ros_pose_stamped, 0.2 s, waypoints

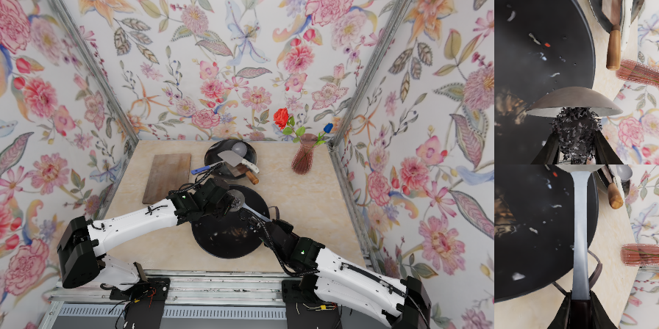R 200 -173 131, 77 11 -63, 61 -42 67, 20. L 267 -13 172, 51 -44 -74, 60 -44 67, 33. Camera -124 -72 875, 64 0 -77, 1 -100 1
right_pose: {position: {x: 0.2001, y: -0.1727, z: 0.1313}, orientation: {x: 0.748, y: 0.505, z: 0.387, w: 0.189}}
right_gripper: {position: 0.0200}
left_pose: {position: {x: 0.2666, y: -0.0128, z: 0.1723}, orientation: {x: 0.836, y: 0.413, z: 0.139, w: 0.333}}
left_gripper: {position: 0.0329}

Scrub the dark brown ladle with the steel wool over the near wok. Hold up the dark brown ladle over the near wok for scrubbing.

right_pose: {position: {x: 0.2001, y: -0.1727, z: 0.1313}, orientation: {x: 0.748, y: 0.503, z: 0.388, w: 0.191}}
right_gripper: {position: 0.0000}
left_pose: {position: {x: 0.2664, y: -0.0137, z: 0.1745}, orientation: {x: 0.837, y: 0.411, z: 0.141, w: 0.332}}
left_gripper: {position: 0.0000}
